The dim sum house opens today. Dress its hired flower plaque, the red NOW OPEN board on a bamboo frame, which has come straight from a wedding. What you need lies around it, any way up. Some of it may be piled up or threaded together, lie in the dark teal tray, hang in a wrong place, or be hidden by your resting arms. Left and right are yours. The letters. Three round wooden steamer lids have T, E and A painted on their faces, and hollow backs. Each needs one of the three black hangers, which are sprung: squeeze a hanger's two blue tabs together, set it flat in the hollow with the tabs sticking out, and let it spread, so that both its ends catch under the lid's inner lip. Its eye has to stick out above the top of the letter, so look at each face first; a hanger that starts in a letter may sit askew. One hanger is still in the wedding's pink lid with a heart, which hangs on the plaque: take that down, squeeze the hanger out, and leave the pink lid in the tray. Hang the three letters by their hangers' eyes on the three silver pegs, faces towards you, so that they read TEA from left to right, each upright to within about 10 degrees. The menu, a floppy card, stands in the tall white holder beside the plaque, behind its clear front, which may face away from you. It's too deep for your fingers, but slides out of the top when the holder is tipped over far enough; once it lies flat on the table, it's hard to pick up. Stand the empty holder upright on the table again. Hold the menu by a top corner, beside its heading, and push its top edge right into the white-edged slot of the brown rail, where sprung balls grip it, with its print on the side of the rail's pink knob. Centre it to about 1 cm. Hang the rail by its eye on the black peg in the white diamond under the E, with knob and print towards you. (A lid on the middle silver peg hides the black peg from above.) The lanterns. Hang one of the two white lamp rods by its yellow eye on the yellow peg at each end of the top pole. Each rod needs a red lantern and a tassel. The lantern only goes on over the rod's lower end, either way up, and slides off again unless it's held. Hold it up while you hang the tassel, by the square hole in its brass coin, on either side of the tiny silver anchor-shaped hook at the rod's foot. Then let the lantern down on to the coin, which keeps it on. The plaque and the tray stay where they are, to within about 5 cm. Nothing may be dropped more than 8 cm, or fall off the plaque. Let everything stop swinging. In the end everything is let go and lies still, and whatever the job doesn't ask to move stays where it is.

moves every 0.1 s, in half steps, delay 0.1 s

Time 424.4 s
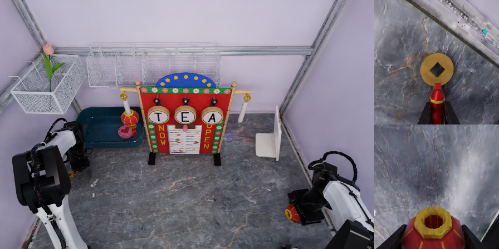C548 R604685314499600501515501401060 L382698360471596497443486581015

L491448523513500506490
L491450521513500506490
L491450521513500506490
L493454519513500506490
